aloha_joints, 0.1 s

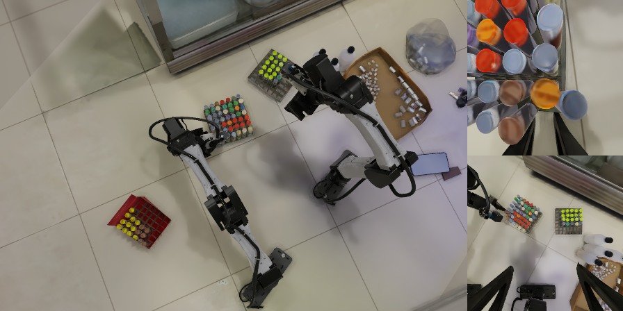R joints -13 77 98 -85 -6 -11, 267 -259 308, 46 1 -89, 0 -100 -1, 92. L joints -20 146 127 -69 31 107, 442 -39 31, -13 -49 -86, -80 56 -20, 24. Camera 179 174 1436, 11 -16 -98, -80 -60 0
[-0.345, 2.541, 2.220, -1.203, 0.541, 1.870, 0.26, -0.230, 1.335, 1.716, -1.490, -0.105, -0.199, 1.00]

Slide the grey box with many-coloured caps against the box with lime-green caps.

[-0.370, 2.537, 2.223, -1.208, 0.530, 1.833, 0.25, -0.230, 1.335, 1.716, -1.490, -0.105, -0.199, 1.00]
